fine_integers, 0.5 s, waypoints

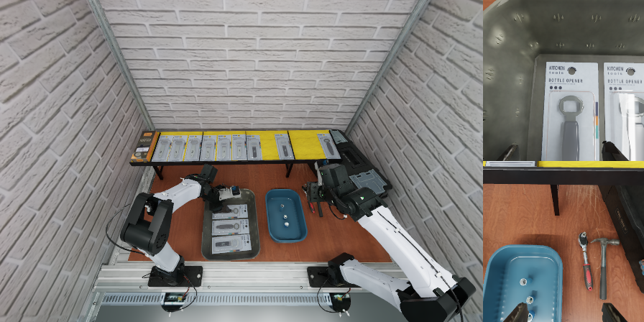R 268 -227 237, 66 3 -75, 6 -100 1, 60. L 281 118 70, 7 -55 -83, -100 -8 -3, 59. Camera -124 61 886, 63 -1 -78, 0 -100 1
26832,-22690,23694,-29278,-882,-10989,5995,28108,11761,6965,19749,-18400,6238,5946

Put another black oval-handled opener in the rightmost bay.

26826,-22673,23697,-29267,-911,-10978,5934,27159,11194,5406,19221,-18104,5995,5928
